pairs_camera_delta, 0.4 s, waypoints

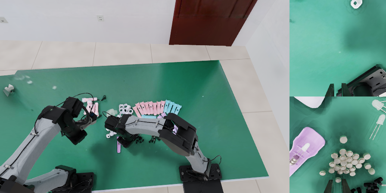R -82 243 886, 0 52 85, 65 -65 40, 13. L -303 194 766, 0 53 85, 75 56 -35, 12. Camera 900, 0 -52 -85

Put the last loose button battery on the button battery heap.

R: position x=+19 y=-34 z=-46 rotation rx=+2.2 ry=-3.9 rz=+2.4 grip=+1 | L: position x=+0 y=+0 z=+0 rotation rx=+0.1 ry=+0.1 rz=+0.0 grip=+1
